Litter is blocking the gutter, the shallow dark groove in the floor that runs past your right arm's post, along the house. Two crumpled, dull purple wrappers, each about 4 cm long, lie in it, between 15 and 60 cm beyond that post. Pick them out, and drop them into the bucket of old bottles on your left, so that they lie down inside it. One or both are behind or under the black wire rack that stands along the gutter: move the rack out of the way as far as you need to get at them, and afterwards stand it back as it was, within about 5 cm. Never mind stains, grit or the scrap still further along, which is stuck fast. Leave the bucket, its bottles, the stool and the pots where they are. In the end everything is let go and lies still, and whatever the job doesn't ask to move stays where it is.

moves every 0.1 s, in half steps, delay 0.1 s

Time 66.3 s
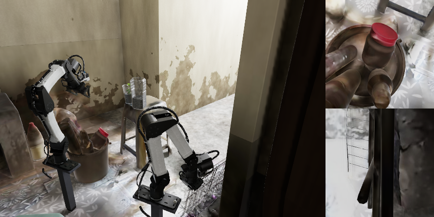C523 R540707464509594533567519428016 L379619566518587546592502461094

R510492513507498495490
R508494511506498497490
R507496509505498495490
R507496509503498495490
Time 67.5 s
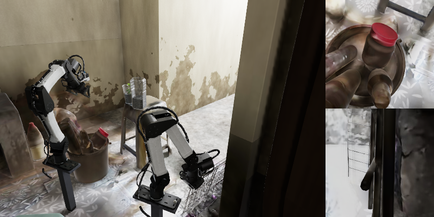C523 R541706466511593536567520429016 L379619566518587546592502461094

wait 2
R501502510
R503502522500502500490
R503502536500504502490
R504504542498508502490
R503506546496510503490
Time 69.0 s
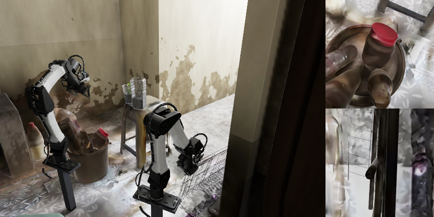C523 R537704490511591539566523428016 L379619566518587546592502461094

R494514568492538499490
R491514566492540499490
R491516566492542497490
R502516542491536495490
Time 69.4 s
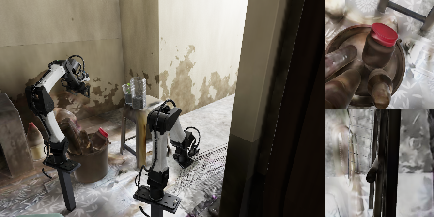C523 R532704506512592538559524423016 L379619566518587546592502461094

R502516540489538496490
R500518542489538494490
R506518529487534492490
R504518530487536492490
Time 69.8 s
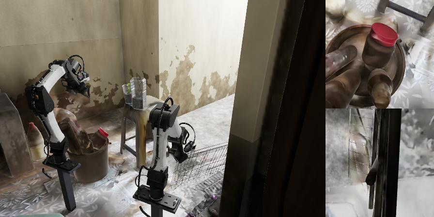C523 R527704517513592538551526418016 L379619566518587546592502461094

R502518530487536492490
R496520541484538490490
R494522541484538488490
R497522535484538488490
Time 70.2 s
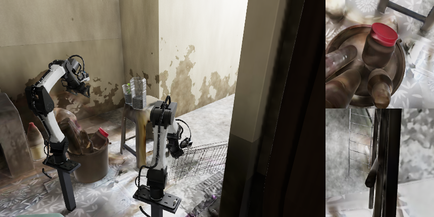C523 R523703528515592537543527414016 L379619566518587546592502461094

R498524531484538488490
R503526524484536488490
R503530520484536486490
R508538511484532486490
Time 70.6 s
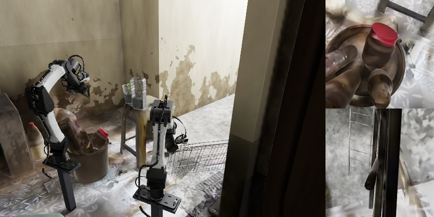C523 R518703539517592535534528410016 L379619566518587546592502461094

R510544503482530486490
R519542489482526486490
R523548478482524485490
R526552470480522485490
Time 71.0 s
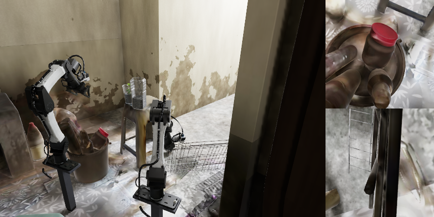C523 R514704546519592535528529409016 L379619566518587546592502461094

R528556468480520485490
R531554465480520485490
R535554463482520485490
R537554462482520485490
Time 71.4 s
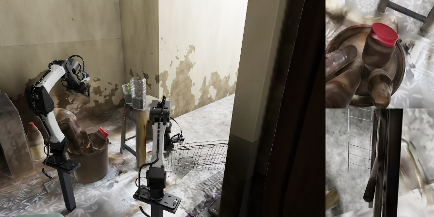C523 R513706547519592534528528408016 L379619566518587546592502461094

R539556464484520484490
R539556462484520484490
R539550462484520484490
R539546460483520482490
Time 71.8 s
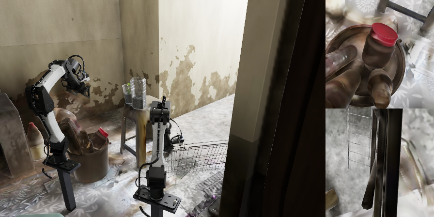C523 R513709547518592533528528408016 L379619566518587546592502461094

R539542460483520482490
R541542460483520482490
R541542460483520482490
R539540460483520482490
R537536460484520484490
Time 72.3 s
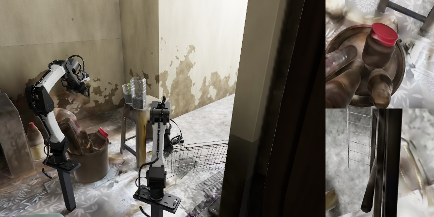C523 R513710547519592533528528408016 L379619566518587546592502461094

R535524461484518484490
R535514465487516484490
R534506469490514485490
R532502471490512485490
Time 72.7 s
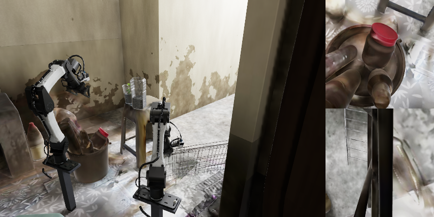C523 R513714546520593530524525406016 L379619566518587546592502461094

R530502473490508485490
R529502476490504485490
R525500480492502487490
R522500483492500487490
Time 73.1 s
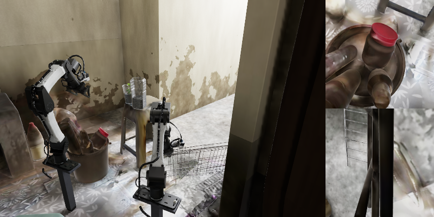C523 R514714545522593529521524405016 L379619566518587546592502461094

R518500483492500489490
R514500486493498491490
R510502488495498493490
R506502489495498495490
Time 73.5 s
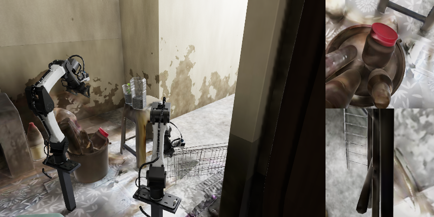C523 R516714544525593528520523405016 L379619566518587546592502461094

R504502489495498497490
R503502492495498497490
R503502492
R503502492
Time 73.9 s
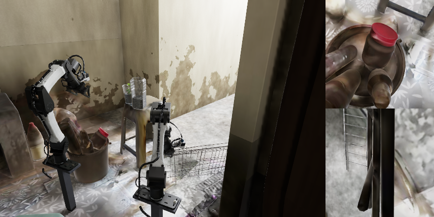C523 R516714544526593527521522405016 L379619566518587546592502461094

R501502492
R501502494
R499502494
R499502494
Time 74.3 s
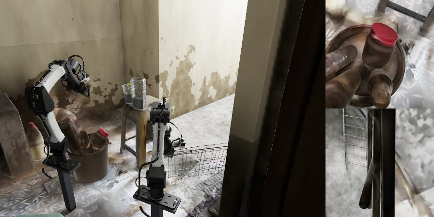C523 R517714544527592527521522405016 L379619566518587546592502461094

R499502494
R499502494498498500540
R497502494498498500540
R491500505501498506531
R472494530512494514500
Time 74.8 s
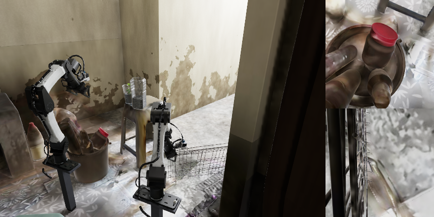C523 R521715539534592520520514403054 L379619566518587546592502461094

R467494535514494516500
R467494535514494516500
R470494533513494516500
R474494530512496514500
R468466517510496513500
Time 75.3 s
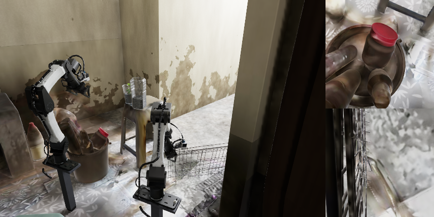C523 R520715539532592521521514403056 L379619566518587546592502461094

R462436504507498509500
R456396488507498507500
R453376470
R469394426495514509500
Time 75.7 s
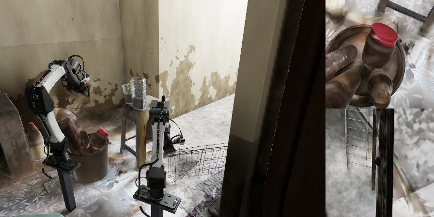C523 R515704542529592528523522405056 L379619566518587546592502461094

R485426387486526512500
R505478366478532513500
R514516362476534516500
R519536370478532515500
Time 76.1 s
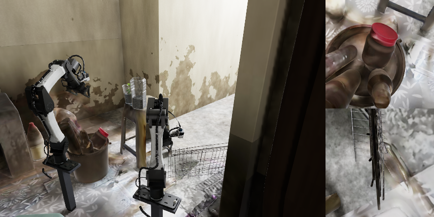C523 R513689532528592528514525404056 L379619566518587546592502461094

R530552386482532515500
R533556406486532514500
R533564422490530514500
R519548449496522511500
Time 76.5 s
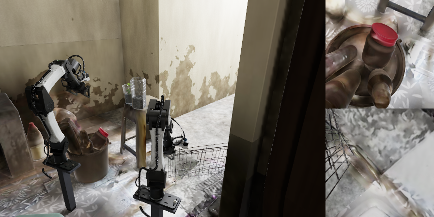C523 R518695515525596514498515401056 L379619566518587546592502461094

R519554465499522510500
R522562472501522510500
R529582465498526512500
R523572466496522511500
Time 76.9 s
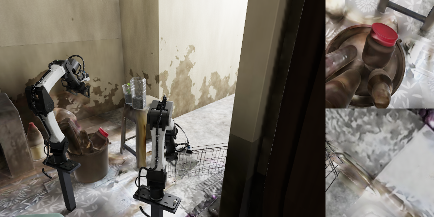C523 R523702510523597511487515402056 L379619566518587546592502461094

R518576471496522511506
R521578477497522510506
R526596470496526513500
R520578469496522511500
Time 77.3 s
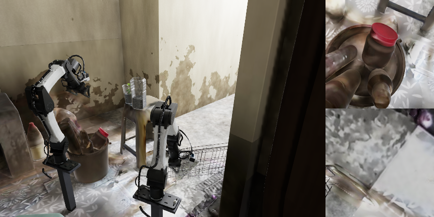C523 R528712507520598508476512404062 L379619566518587546592502461094

R516576471497522510500
R519578479499522510500
R524596472498526514500
R516574471496522513500
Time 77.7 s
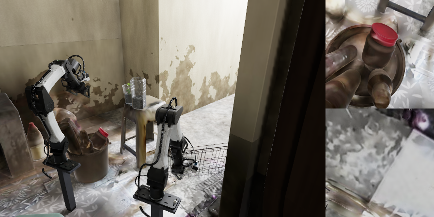C523 R532720505518598506467512406062 L379619566518587546592502461094

R517570481499522510500
R521572489501522510500
R528590486502526512500
R520570483499522510500
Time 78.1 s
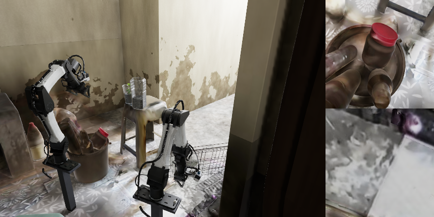C523 R537733501513599502456508411062 L379619566518587546592502461094

R520568483501522510500
R520574487501522510500
R526592482500526514500
R515572476498522512500
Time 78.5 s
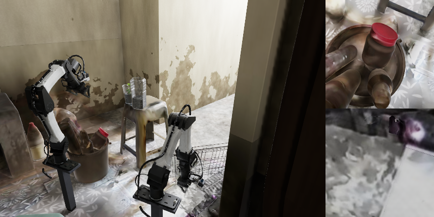C523 R542743500510599502446507416062 L379619566518587546592502461094

R512570474500522512500
R512574474500522512500
R516588473500524514500
R509574466498522512500
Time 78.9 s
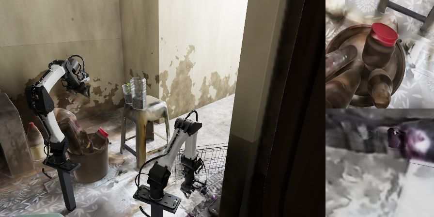C523 R547753498507600501438506422062 L379619566518587546592502461094

R501562467498520512500
R498554472500516512500
R496554472500516512500
R491552469498516512500
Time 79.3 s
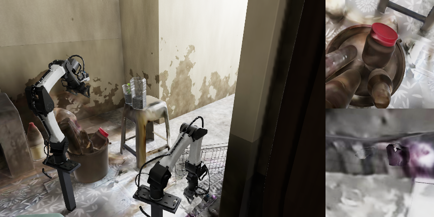C523 R552760496505600502431505427062 L379619566518587546592502461094

R487546468496514513500
R486542472496512511500
R484540472496510511500
R481538468496510511500
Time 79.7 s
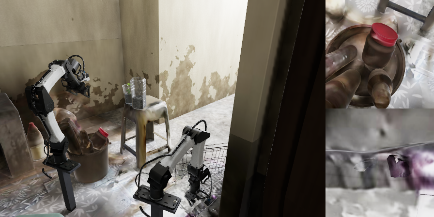C523 R554764495503600502428504431062 L379619566518587546592502461094

R481540468496510511500
R481538468496510511500
R480534471496508511500
R478528473497508510500
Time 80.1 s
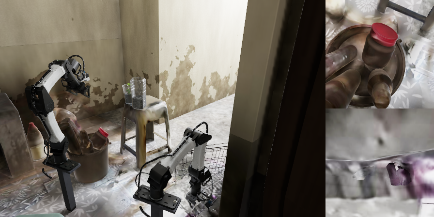C523 R555767494503600502426503432062 L379619566518587546592502461094

R474524475496506511500
R474524475496506511500
R474524474496506511500
R472524472496506511500
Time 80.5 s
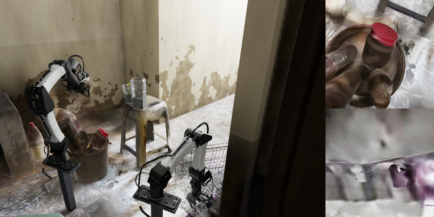C523 R556767494502600503426504433062 L379619566518587546592502461094

R474520474495504509500
R481512483497502507500
R489504492
R493500493
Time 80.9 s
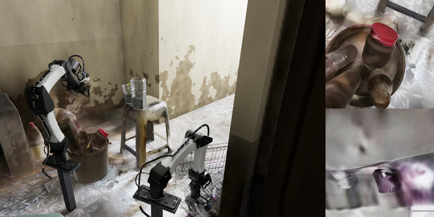C523 R553770492499600501424500434062 L379619566518587546592502461094

R493500493
R495500495
hold
hold
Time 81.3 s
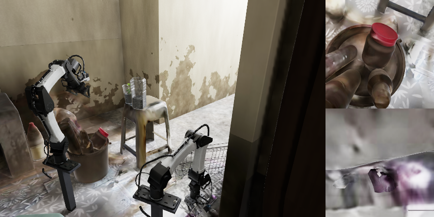C523 R552770491498600501424499435062 L379619566518587546592502461094

hold
R500506498500496500489
R498512500500492500489
R498514500500490500494
R501516506500486498500
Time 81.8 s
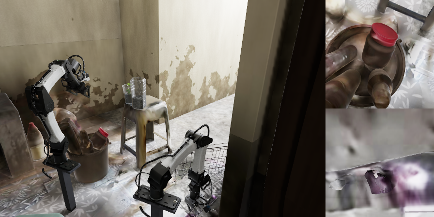C523 R551771490497600500425498434052 L379619566518587546592502461094

R508516513501484496500
R513512516503484495500
R513514516503484495500
R511514517503482495500
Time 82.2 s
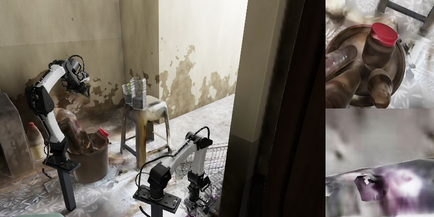C523 R550774489496600499427496432052 L379619566518587546592502461094

R511514519503482495500
R511514517503482495500
R511514519505480495500
R511514519505482495500
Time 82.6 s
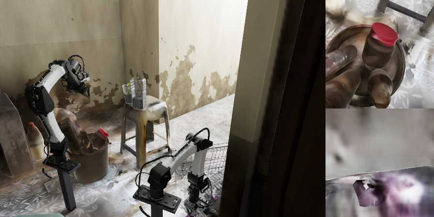C523 R550776489496600499431496428052 L379619566518587546592502461094

R511514517503486495500
R511516519503488495500
R511514519503490495500
R511514519503492495500
